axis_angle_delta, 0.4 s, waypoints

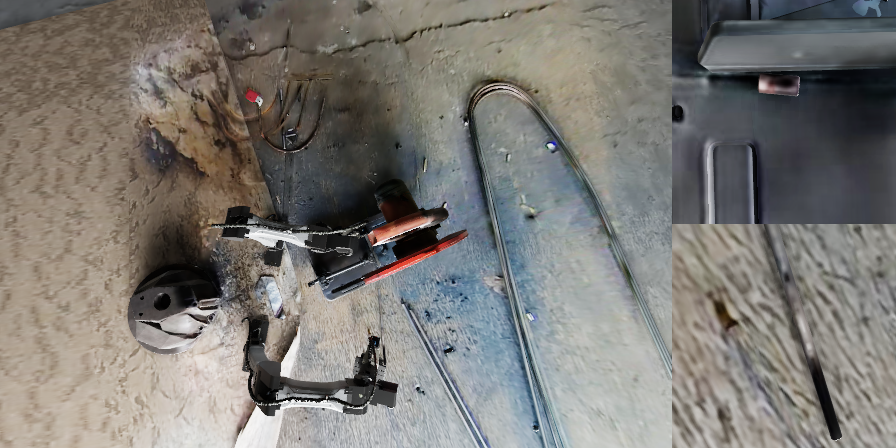R 450 -145 149, 27 31 -91, 96 -9 26, 31. L 299 252 128, 40 24 -89, 51 -86 0, 21. Camera 273 96 1194, -3 20 -98, 99 16 0

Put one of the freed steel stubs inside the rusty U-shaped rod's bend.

right rotation: -0.96 0.00 -0.29 0.1; gripper: 3.2
left position: -0.1 0.1 1.2; rotation: 0.45 -0.84 0.31 1.7; gripper: 0.0
